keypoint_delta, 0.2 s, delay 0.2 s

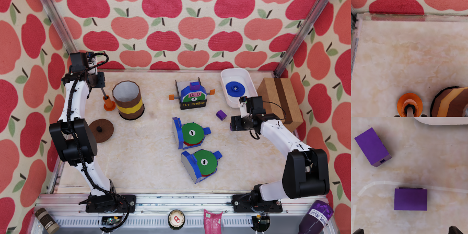R 314 866 485, -5 88 46, 99 0 11, 75. L -346 749 644, -3 74 67, 100 0 4, 20. Camera 963, 1 86 51, 100 -1 0

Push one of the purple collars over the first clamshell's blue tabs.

R502491501498510478507510477 L500500500480499500520499501
